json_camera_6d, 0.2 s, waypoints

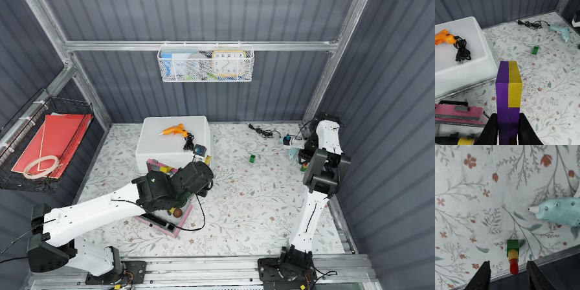R 394 64 961, -7 62 78, 44 -69 58, 38. L -54 97 697, 25 -17 95, 94 27 -20, 19. Camera 867, -1 -64 -77
{"right": {"position": [0.394, 0.064, 0.961], "rotation": [-0.896, -0.387, 0.218, 0.438, -0.687, 0.580], "gripper": 0.038}, "left": {"position": [-0.054, 0.097, 0.697], "rotation": [0.223, -0.947, -0.230, 0.942, 0.270, -0.198], "gripper": 0.019}}

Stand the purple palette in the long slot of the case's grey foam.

{"right": {"position": [0.423, 0.074, 0.965], "rotation": [-0.898, -0.333, 0.287, 0.439, -0.686, 0.580], "gripper": 0.037}, "left": {"position": [-0.070, 0.090, 0.681], "rotation": [0.349, -0.911, -0.219, 0.904, 0.389, -0.180], "gripper": 0.006}}
